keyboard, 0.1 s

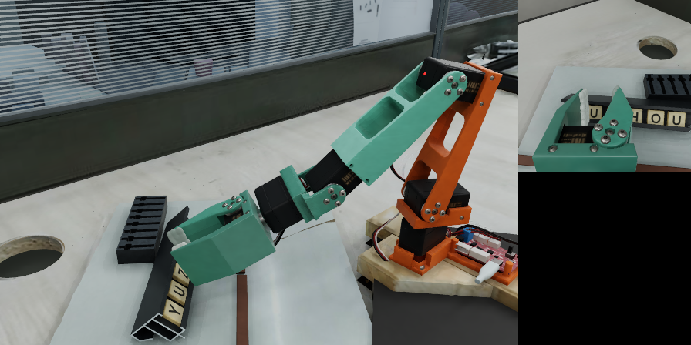R -61 234 347, -88 46 -13, -13 5 99, 22. Camera 298, 0 42 91, 100 1 0

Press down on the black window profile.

> a3 f1 x1
